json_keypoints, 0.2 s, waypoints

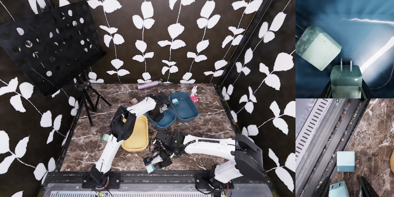R 74 14 69, -22 43 -88, 90 44 -1, 50. L 382 -6 24, 10 -11 -99, -77 -63 -1, 41. Camera -129 59 867, 64 0 -77, 0 -100 1
{"right": {"points": [100.8, -37.7, 174.1, 43.0, -1.7, 69.3, 105.7, 29.0, 68.5]}, "left": {"points": [370.1, 7.3, 142.3, 358.4, -25.3, 23.4, 405.8, 13.6, 23.9]}}

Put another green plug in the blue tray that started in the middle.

{"right": {"points": [100.8, -37.7, 173.9, 43.0, -1.7, 69.1, 105.8, 29.0, 68.3]}, "left": {"points": [370.2, 7.1, 143.3, 374.6, -13.3, 24.8, 390.0, -0.6, 24.8]}}
